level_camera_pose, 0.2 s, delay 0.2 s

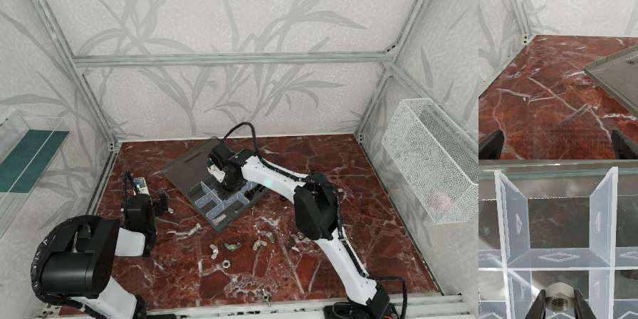R -54 766 522, -23 95 23, 75 2 66, 23. L -330 735 489, -32 35 88, 95 7 31, 93. Camera 816, 0 74 67, 100 0 0
R487691381477595523575502566023 L418684372468535588595507531093

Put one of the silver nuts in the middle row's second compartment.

R484694383475593526574501567000
